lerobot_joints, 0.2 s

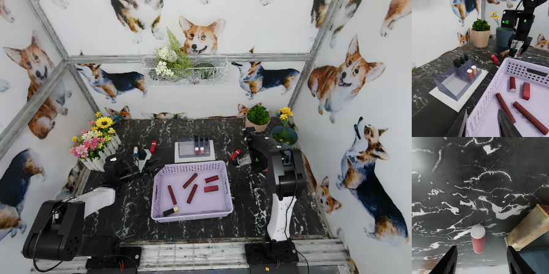R joints 3 114 81 -56 17 -83, 376 -324 41, 3 -31 -95, 100 -1 3, 57. L joints -5 80 27 35 53 13, 329 143 167, 52 -83 -19, -85 -53 2, 35. Camera -129 -44 889, 64 -2 -77, -3 -100 0
{"right_j1.pos": 3.4, "right_j2.pos": 114.3, "right_j3.pos": 81.2, "right_j4.pos": -56.4, "right_j5.pos": 17.4, "right_j6.pos": -83.2, "right_grip.pos": 61, "left_j1.pos": -4.7, "left_j2.pos": 80.5, "left_j3.pos": 27.3, "left_j4.pos": 35.2, "left_j5.pos": 52.6, "left_j6.pos": 13.0, "left_grip.pos": 38}

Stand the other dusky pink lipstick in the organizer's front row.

{"right_j1.pos": 3.1, "right_j2.pos": 116.9, "right_j3.pos": 79.8, "right_j4.pos": -54.0, "right_j5.pos": 17.3, "right_j6.pos": -84.0, "right_grip.pos": 61, "left_j1.pos": -4.7, "left_j2.pos": 80.5, "left_j3.pos": 27.3, "left_j4.pos": 35.2, "left_j5.pos": 52.6, "left_j6.pos": 13.0, "left_grip.pos": 38}
